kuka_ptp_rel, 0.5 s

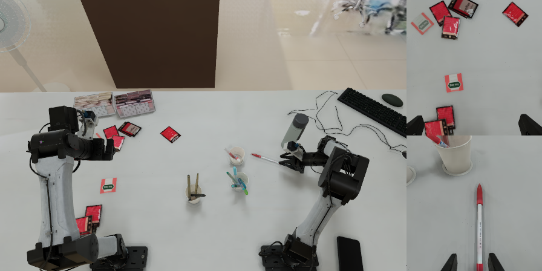R joints -27 121 78 -55 -54 -102, 378 -350 52, 30 76 -58, 94 -35 3, 32. L joints 12 77 98 -84 7 11, 276 347 307, 46 -2 -89, -2 -100 1, 95. Camera -128 7 976, 57 -1 -82, -1 -100 0

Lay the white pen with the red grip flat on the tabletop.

R: PTP_REL {A1 7.27, A2 -7.38, A3 -14.49, A4 16.74, A5 -9.46, A6 -4.08}
R: GRIP(32.3)
